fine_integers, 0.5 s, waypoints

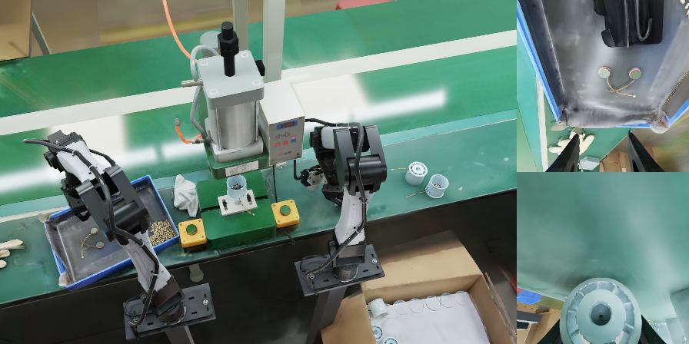R 206 -313 31, -27 -34 -90, 80 -60 -1, 51. L 291 413 122, -8 23 -97, -95 -31 1, 42. Camera -453 118 1215, 56 -14 -82, -25 -97 0
20636,-31331,3105,25897,12956,-5974,5111,29125,41330,12155,-24124,17575,3061,4183

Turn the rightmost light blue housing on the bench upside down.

20269,-33062,6451,26808,11950,-4312,1026,29226,41377,12201,-24203,17482,3049,4180
